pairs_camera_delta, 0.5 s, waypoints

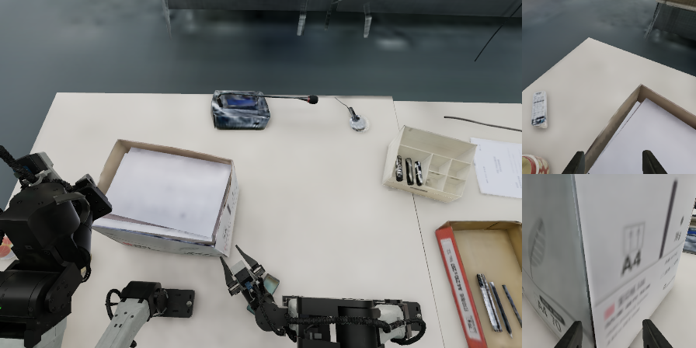R -81 217 713, -58 -75 32, 81 -54 22, 46. L -356 21 513, -43 -52 74, 87 -46 19, 43. Camera 835, 0 -38 -92

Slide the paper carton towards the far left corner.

R: position x=-8 y=+2 z=+5 rotation rx=-1.0 ry=-0.5 rz=-5.1 grip=+1 | L: position x=+0 y=+0 z=+0 grip=+1
